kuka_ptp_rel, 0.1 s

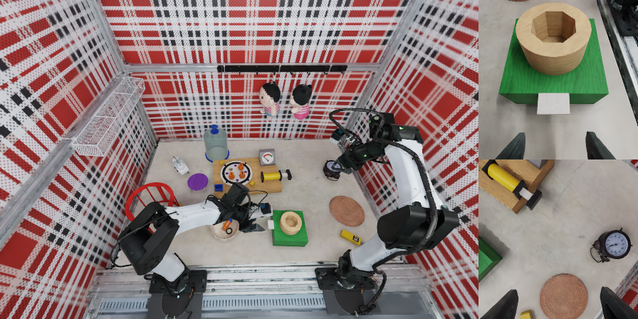R joints -11 91 102 -80 -20 -50, 344 -314 268, 40 26 -88, 66 -75 8, 75. L joints -44 86 42 -8 35 37, 184 -9 86, -4 -77 -64, -100 5 0, 56. Camera -140 91 837, 66 -2 -75, -2 -100 1

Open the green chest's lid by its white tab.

R: GRIP(75.7)
L: PTP_REL {A1 -0.31, A2 0.90, A3 0.10, A4 0.71, A5 -0.21, A6 -0.09}
L: GRIP(56.0)
